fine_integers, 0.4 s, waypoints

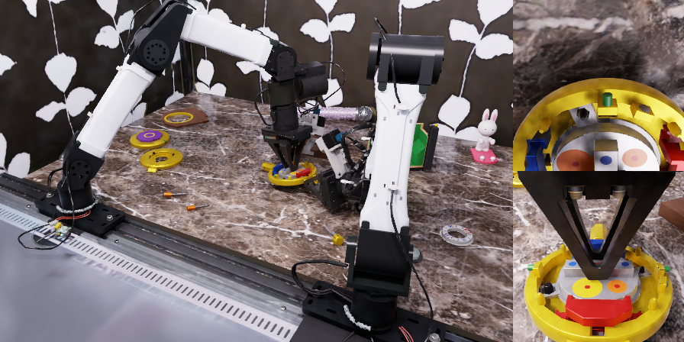R 298 -89 36, 32 90 -30, 94 -34 0, 35. L 323 -20 49, -5 -18 -98, -32 -93 19, 12. Camera -500 -400 527, 76 44 -48, 49 -87 -1
29831,-8923,3591,-17147,-12056,-12598,3459,32252,-1968,4878,29115,-4921,-276,1249

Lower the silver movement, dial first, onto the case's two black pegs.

29831,-8922,3592,-17159,-12035,-12602,1978,32218,-2000,4873,29180,-4904,-360,3020
